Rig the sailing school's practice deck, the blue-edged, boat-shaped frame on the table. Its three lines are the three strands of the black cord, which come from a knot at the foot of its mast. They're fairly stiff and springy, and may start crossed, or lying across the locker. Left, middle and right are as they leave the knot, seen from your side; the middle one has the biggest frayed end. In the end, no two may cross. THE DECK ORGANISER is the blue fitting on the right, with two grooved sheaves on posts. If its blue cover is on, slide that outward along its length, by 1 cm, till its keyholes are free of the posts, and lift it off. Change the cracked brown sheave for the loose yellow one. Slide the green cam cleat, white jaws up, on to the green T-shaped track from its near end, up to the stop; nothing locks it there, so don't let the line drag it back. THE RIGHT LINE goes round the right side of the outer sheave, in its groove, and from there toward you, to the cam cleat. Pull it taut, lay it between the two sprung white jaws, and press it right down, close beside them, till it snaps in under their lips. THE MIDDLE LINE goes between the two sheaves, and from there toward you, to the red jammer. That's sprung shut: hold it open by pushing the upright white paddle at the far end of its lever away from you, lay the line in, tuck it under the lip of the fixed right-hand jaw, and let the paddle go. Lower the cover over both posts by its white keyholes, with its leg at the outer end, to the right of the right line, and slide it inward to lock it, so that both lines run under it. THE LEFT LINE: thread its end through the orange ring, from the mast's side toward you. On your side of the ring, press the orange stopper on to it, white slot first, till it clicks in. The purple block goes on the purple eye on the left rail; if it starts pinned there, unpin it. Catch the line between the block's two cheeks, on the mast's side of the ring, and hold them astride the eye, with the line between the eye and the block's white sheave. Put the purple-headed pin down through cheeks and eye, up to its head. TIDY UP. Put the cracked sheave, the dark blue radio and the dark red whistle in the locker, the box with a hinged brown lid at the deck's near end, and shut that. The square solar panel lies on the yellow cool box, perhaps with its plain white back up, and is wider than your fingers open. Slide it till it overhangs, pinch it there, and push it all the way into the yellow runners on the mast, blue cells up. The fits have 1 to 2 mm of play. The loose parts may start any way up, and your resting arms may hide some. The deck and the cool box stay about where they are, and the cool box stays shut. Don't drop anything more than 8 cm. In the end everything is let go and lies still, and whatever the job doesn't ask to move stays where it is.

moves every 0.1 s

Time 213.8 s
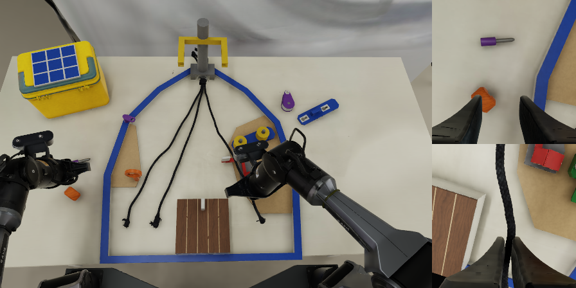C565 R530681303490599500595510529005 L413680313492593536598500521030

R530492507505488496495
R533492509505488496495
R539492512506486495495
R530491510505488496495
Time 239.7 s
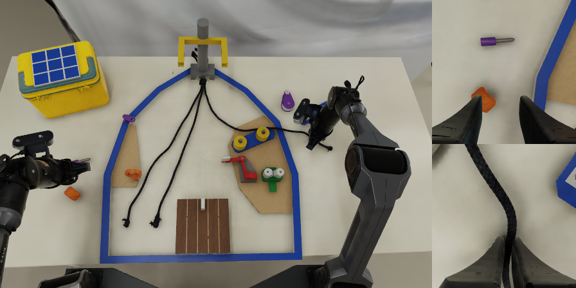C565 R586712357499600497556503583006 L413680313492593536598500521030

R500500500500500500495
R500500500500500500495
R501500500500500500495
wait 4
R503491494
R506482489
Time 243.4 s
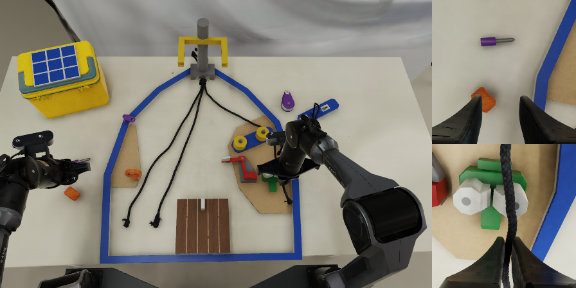C565 R554699316503598482600499509006 L413680313492593536598500521030

R486496492498506501495
R485496493498506501495
R487496493498504501495
R490496494498502501495
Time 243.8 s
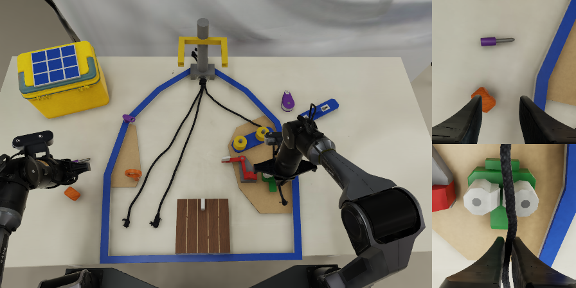C565 R552699316502598482600499504006 L413680313492593536598500521030

R493496494
R494496494
R494496494
R494496494
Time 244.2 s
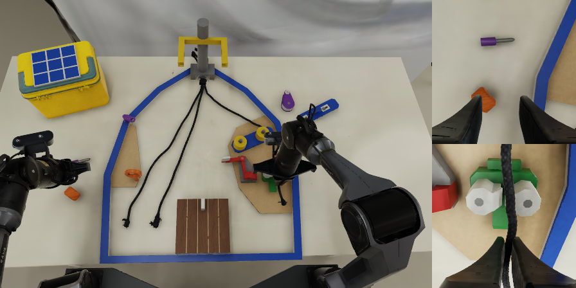C565 R551699316501598482600499503006 L413680313492593536598500521030

R495496494
R497496494
R499497495
R500498495
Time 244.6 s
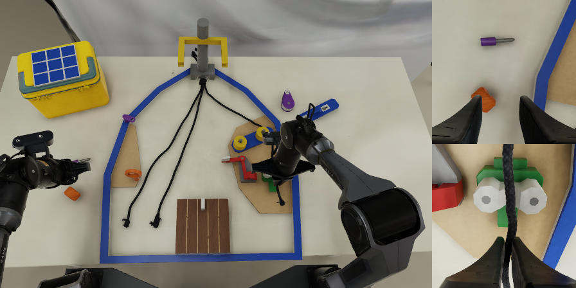C565 R550698316500598482600500503006 L413680313492593536598500521030

R500499496
R500500496
R500500496
R500500497
R500500497
R500500497
R500500497
R501500497
R501500497
R501500498
R501501497
R501501497
R501501498
R500504495
R500508492
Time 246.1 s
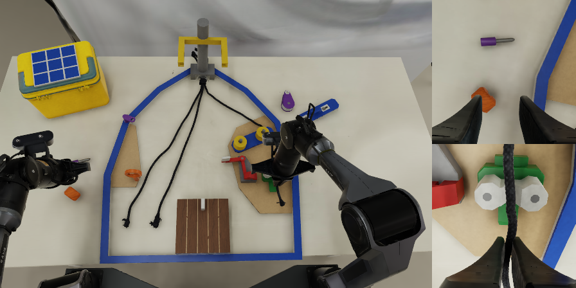C565 R550698315500598482600500503006 L413680313492593536598500521030

R499513492501500500495
R499517494505500500495
R499519495506500500495
R499518495506500500495
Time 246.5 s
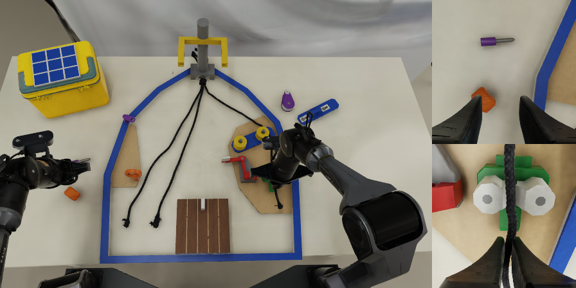C565 R550701314500599486600501503006 L413680313492593536598500521030

R500514496504500499495
R501513496
R501513496
R502513496
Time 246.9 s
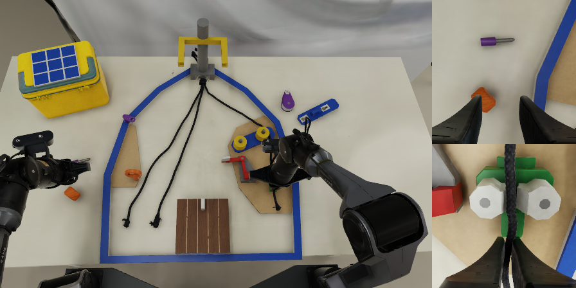C565 R549704314499600490600501501006 L413680313492593536598500521030

R502514497
R502516497
R502517497
R502515497
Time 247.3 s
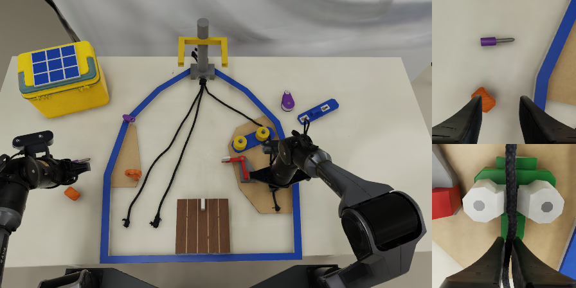C565 R549705314499600491600501501006 L413680313492593536598500521030

R502513497
R502512497
R502512497
R502512497
R502512497
R502512497
R502512497
R502512497
R502512497
R502512497
R502512497
R502512497
R502512497
R502512497
R502514497
R502516497
R502518497
R502519497
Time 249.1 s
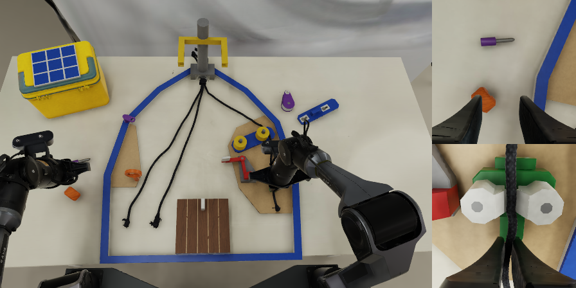C565 R549706314499600491600501501006 L413680313492593536598500521030

R501518497
R501516497
R501512497
R501511497
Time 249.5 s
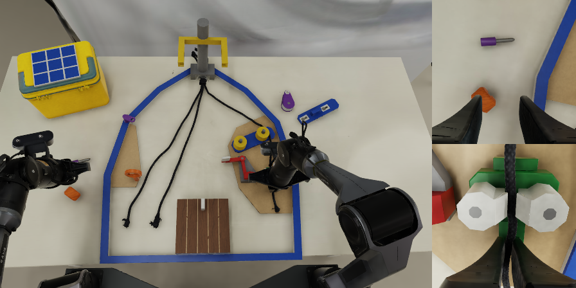C565 R549708314500600491600501501006 L413680313492593536598500521030

R501510497
R501509498
R501509498
R501509497
R501509497
R501509497
R501509498
R501509498
R501509498
R501509498
R501509497
R500504499
R500500500
R500500500499498500517
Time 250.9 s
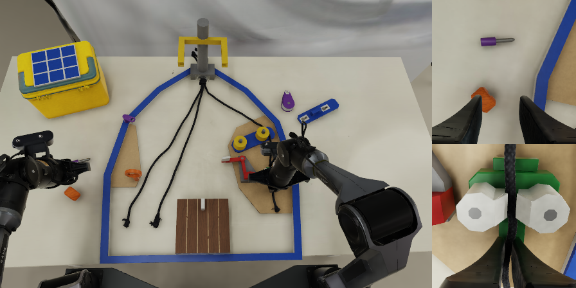C565 R549708313500600490600500502007 L413680313492593536598500521030

R500501498499498500517
R500502499499499500512
R500501513505500500500
R500500521508501501500
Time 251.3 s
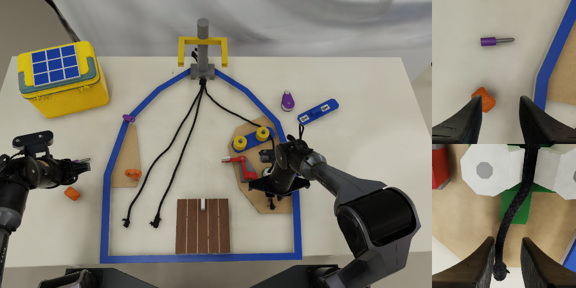C565 R549708307501598482600499504021 L413680313492593536598500521030

R500500522509501501500
R499500521509501501500
R500500519508501501500
R500500515506500501500
